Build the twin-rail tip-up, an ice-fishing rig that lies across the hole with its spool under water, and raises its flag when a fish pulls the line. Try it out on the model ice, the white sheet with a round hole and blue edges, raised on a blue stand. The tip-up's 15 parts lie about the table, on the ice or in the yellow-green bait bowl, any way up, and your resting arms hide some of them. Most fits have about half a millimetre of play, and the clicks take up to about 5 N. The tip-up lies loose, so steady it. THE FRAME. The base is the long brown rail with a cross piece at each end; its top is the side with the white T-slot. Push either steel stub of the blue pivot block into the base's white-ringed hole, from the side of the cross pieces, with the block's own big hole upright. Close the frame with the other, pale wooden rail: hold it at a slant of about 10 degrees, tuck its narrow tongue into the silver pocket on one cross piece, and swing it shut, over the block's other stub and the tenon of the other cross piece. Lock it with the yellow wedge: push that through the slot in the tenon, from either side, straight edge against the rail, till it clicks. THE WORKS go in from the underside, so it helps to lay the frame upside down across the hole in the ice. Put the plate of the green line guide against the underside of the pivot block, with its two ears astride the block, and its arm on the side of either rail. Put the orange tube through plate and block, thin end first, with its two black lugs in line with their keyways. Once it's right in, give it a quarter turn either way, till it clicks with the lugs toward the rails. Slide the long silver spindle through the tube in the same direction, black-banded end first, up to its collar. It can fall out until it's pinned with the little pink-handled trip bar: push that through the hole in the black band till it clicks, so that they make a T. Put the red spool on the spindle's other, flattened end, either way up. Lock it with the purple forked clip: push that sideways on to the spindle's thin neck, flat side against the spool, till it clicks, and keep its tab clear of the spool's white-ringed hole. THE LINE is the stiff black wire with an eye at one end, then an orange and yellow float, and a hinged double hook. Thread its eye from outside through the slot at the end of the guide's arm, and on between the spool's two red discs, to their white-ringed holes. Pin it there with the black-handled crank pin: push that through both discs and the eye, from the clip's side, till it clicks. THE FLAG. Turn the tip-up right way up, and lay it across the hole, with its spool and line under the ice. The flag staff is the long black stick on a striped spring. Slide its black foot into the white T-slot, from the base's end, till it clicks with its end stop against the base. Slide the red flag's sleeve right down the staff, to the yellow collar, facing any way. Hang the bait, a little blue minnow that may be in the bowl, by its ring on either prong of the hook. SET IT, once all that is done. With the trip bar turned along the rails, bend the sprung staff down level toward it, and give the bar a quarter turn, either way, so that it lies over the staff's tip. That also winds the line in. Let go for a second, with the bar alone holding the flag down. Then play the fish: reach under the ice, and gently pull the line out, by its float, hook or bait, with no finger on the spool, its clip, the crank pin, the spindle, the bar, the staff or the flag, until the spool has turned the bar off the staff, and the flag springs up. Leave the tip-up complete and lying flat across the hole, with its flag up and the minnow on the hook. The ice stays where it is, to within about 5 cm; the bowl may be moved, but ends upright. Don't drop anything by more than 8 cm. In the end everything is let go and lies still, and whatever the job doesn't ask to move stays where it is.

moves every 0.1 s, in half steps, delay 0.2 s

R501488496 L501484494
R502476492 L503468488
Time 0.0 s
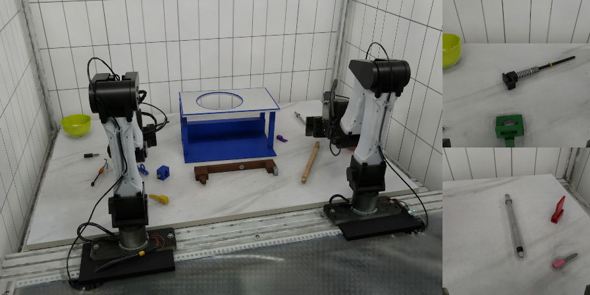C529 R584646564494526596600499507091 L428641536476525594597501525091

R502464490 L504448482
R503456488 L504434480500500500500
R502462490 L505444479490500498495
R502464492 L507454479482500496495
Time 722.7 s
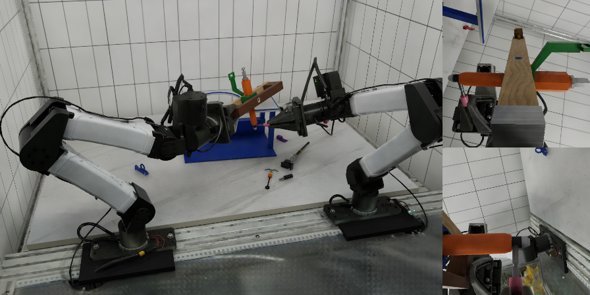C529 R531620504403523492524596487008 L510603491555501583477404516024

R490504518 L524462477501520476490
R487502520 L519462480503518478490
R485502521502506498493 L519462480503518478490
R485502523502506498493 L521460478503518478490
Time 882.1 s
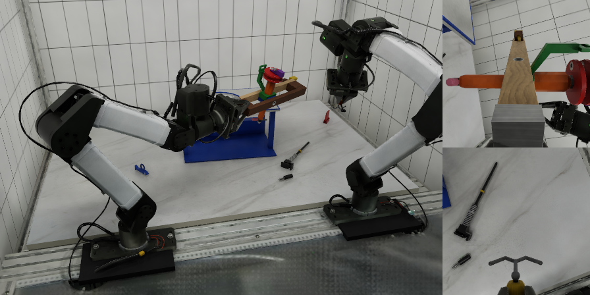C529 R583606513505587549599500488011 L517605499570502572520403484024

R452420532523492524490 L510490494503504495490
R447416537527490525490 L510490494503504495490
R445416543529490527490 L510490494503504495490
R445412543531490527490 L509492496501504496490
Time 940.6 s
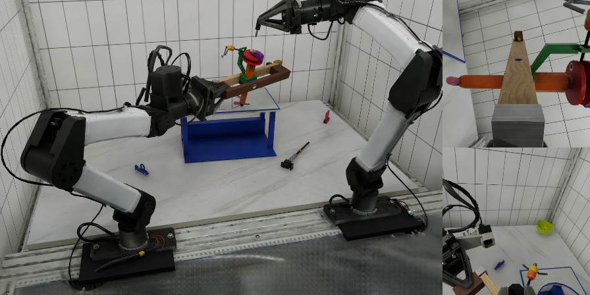C529 R523551514402518505502483598011 L503593502572499570517403482024

R494496499
R494494499
R494494499
R494494499
R495494497
R495494497
R497496497
R496496499
R497496497
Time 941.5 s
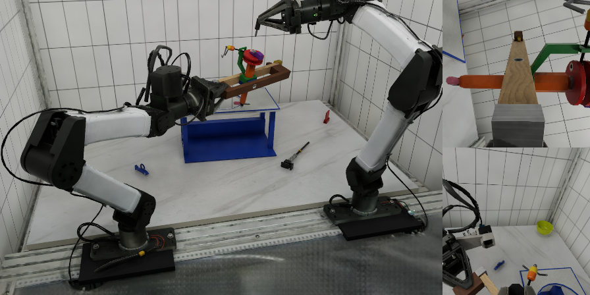C529 R523551514402518505502482598011 L503593502572499570517403482024

R497496497
R496498499
R496498499
R497496497
R497496497
R497496497
R496498499
R497498497
R498498500
hold
R496506501
R495514503
R493524505
R492530506
R493524503
R496512499507500506490
R498504498509500506490
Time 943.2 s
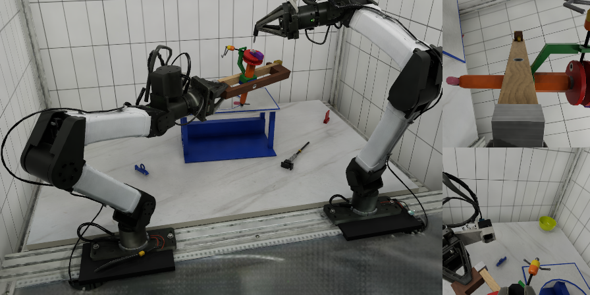C529 R522556515402520504501485599011 L503593502572499570517403482024

R498504500509500506490
R498504502507500506490
R495510503505500505490
R498506502505500503490
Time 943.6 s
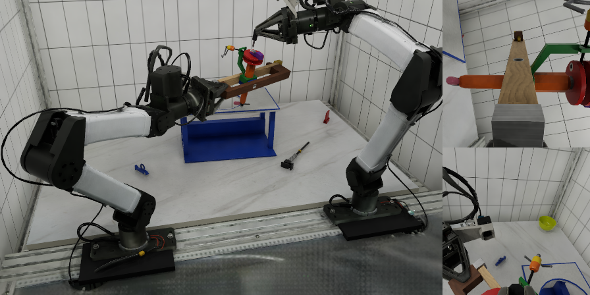C529 R521559516402519504501483599011 L503593502572499570517403482024

R498498500505500503490
R501492496505500503490
R501492496505500503490
R501492496505500503490
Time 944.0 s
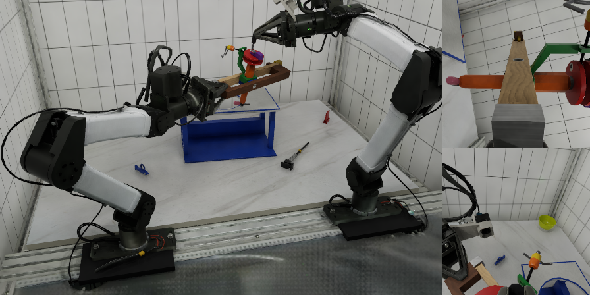C529 R521560516402519505501483599011 L503593502572499570517403482024

R501492496505500503490
R501494496505500503490
R501494496505500503490
R500494498
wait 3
R498502498
R498504498
R500504498
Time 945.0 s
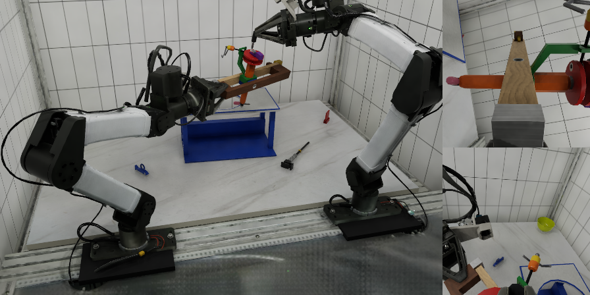C529 R521559516402518505501482598011 L503593502572499570517403482024

hold
hold
hold
hold
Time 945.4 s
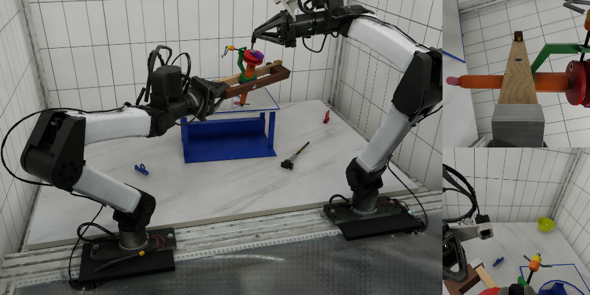C529 R521560516402518505501481598011 L503593502572499570517403482024

hold
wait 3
R500506502
R500512502
R499514504
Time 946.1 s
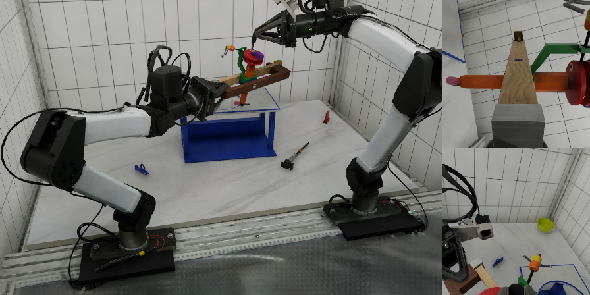C529 R521560515402518505501481598011 L503593502572499570517403482024

R500508502
hold
hold
hold
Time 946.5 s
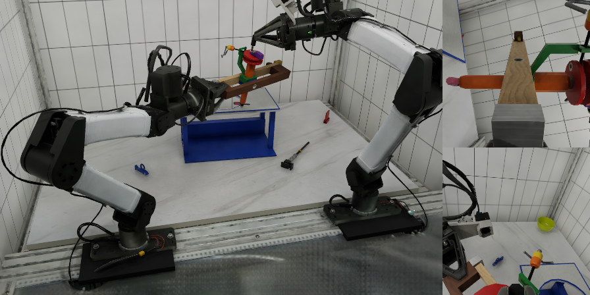C529 R521562516402518505501481598011 L503593502572499570517403482024

hold
R499508506494500499490 L501480496507502495490
R497518512491502496490 L502458492514504491490
R497526514487502493490 L501438488522506486490
R495536513484502490490 L500420484531506482490
R495550515480504487490 L499404477536508477490
R494562517479504485490 L497398475538508478490
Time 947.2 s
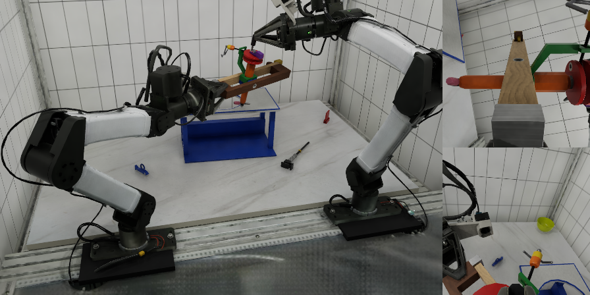C529 R521562516402518505501481598011 L503591502572497569515403480024

R494566517479504485490 L499410475533508479490
R494570517479504485490 L499410475533508479490
R494576517477504485490 L500410473533508479490
R494576519477504485490 L500406473533508479490
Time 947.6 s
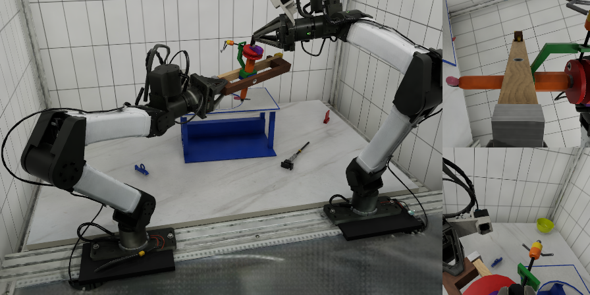C529 R520563516402517505501480598011 L503591502572495569515403478024

R494572517477504485490 L500402473535508479490
R495568515475504484490 L498398473536508477490
R495554511478504487490 L500420480528506484490
R498546510480502487490 L502438484522506486490
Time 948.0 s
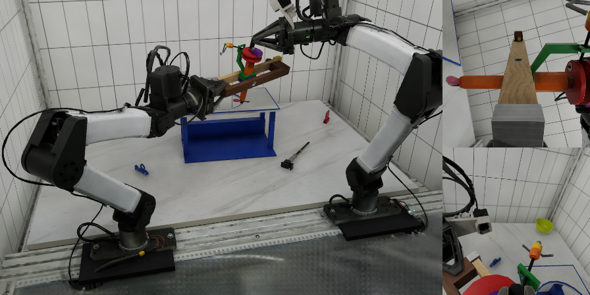C529 R520564517401516505501479598011 L502592503571497570515403480024

R497544512480502487490 L501442486519504488490
R498536510482502490490 L503456488514504491490
R496532507484502490490 L502466490510504494490
R496528507485500493490 L502474492507502495490
R496524507487502493490 L503482495505502497490
R498522508489500493490 L503486495502502498490
R497520505489500493490 L503492497500502500490
R497516505491500496490 L502498498498500500490
R497514503491500496490 L502504498498500502490
R499510504493500496490 L502508500495500503490
R499512504493500496490 L502508498
R499510504493500496490 L502508498
R497510503493500496490 L502506498
R497510503493500496490 L502506498
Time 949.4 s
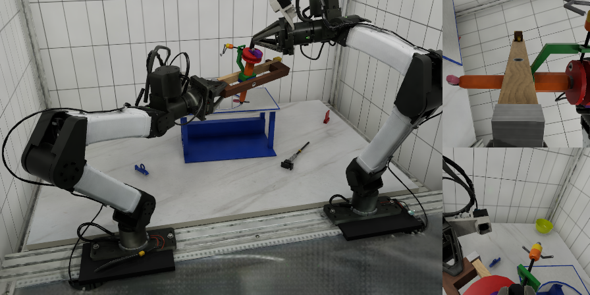C529 R520564517401516505501479598011 L502592503571497570516403480024

R499510504493500496490 L502506498
R497510503493500496490 L502506498
R497510503494500499490 L502504498
R497508505494500499490
R497508505494500499490
R499502504
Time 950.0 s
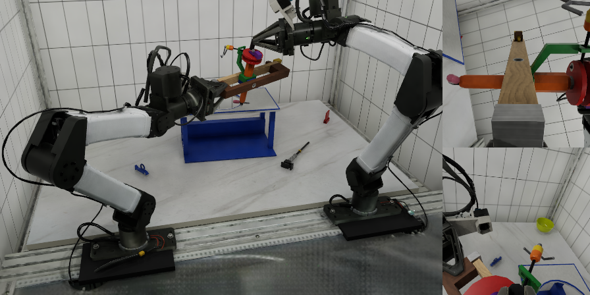C529 R520566517402517504501480598011 L502593503572499570517403482024

R499502504
R499502504
hold
R497502503
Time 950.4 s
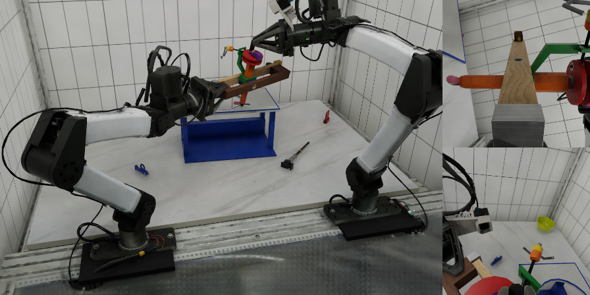C529 R520566517402517504501480598011 L503593502572499570517403482024

hold
hold
hold
hold
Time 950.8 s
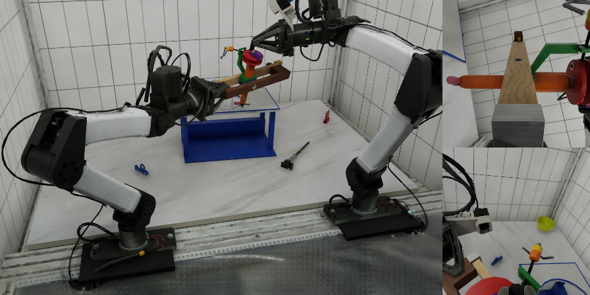C529 R520566517402517504501481598011 L503593502572500570517403482024

hold
hold
L500496500
R500496498 L500496500
R500496498 L500496500
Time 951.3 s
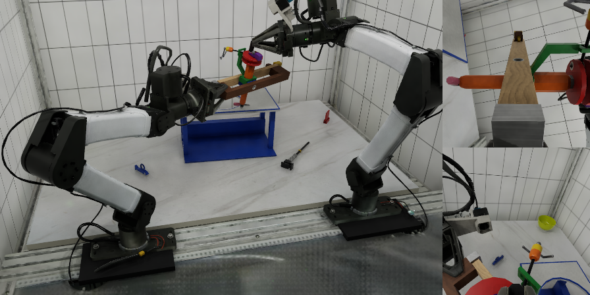C529 R520566517402517504501482598011 L502594502572500570517403483024

R498504500499500496490 L501472496510502494490
R498510502498502491490 L500448492519504488490
R499520506494504488490 L499426485526504483490
R499530506491506486490 L498406481535506479490
R498544508489506485490 L497390475541508474490
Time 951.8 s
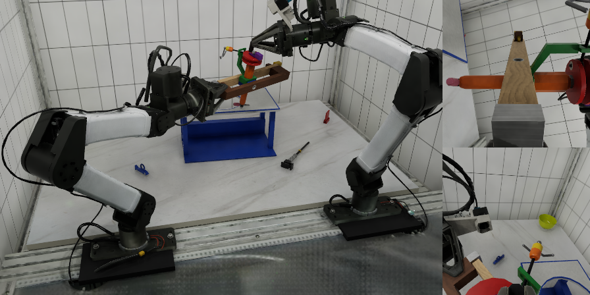C529 R519566517402518504501483599011 L502594502571500570517403482024

R498558510486508482490 L495372468547508472490
R497560512486506482490 L496376470547508472490
R497562512486506482490 L494376470545508471490
R497562512486506482490 L494376470545508471490
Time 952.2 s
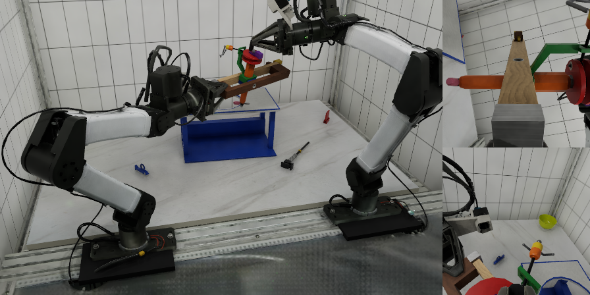C529 R519566517402518504501483599011 L502593502571499570517403482024

R497562512486506482490 L496376470545508471490
R498550508491506486490 L497402477536506477490
R499540506494504488490 L498422483529506482490
R499536506494504490490 L499426485526504483490
R499528504495504493490 L499440487522504486490
R500522502497502493490 L500452492517504489490
R500516500499502496490 L499460494514502491490
R500510500501502496490 L501466494512502492490
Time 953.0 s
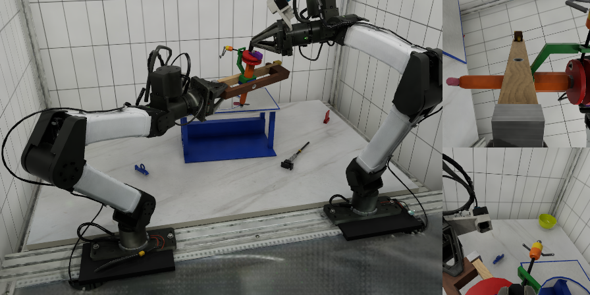C529 R519566517402519504501483598011 L502593503571500570517403482024

R500508498502500498490 L501472496510502494490
R500504498 L501478496507502495490
R501502496 L500484498505502495490
R501498496506500501490 L500488498505500497490
R501494496506500501490 L500494500502500498490
R501494496506500501490 L500496500
R501492496506500501490 L500494500
R501492494506500501490 L500494500
R501492494506500501490 L500494500
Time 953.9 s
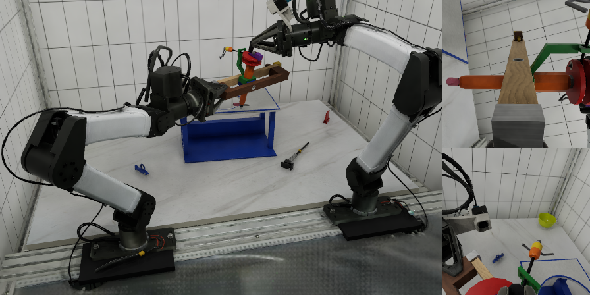C529 R519567518402519505501483598011 L502594503571500570517403483024

R501492494506500501490 L500494500
R501492494506500501490 L500494500
R501492494506500501490 L500494500
R501492496506500501490 L500494500
R501492496 L500494498
R501494496 L500496498
R503494497 L500494498
R503494497 L500496498
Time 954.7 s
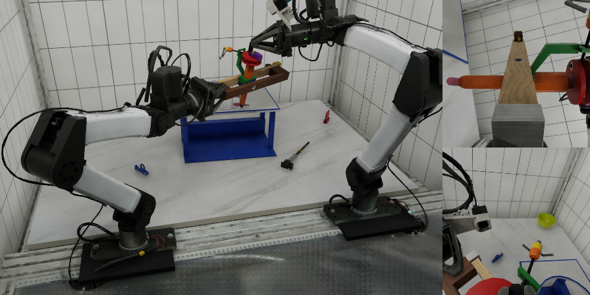C529 R519567517402519505501482598011 L502594503571500570517403483024

R503494497 L502494498
R503494497 L500494498
R503494497 L500494498
R503494497 L500496498
R500496498 L500496498
hold
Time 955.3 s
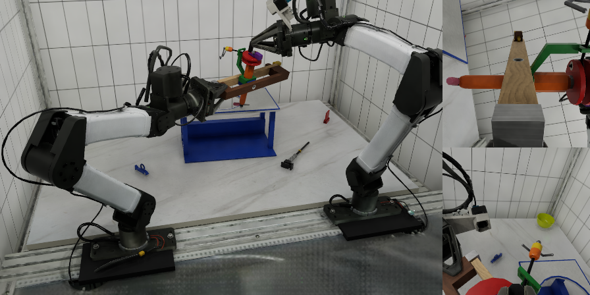C529 R519566517402519505502481598011 L502594503571500570517403482024

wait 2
R498498500
R495498497
R493498496
R491498496
R492498498
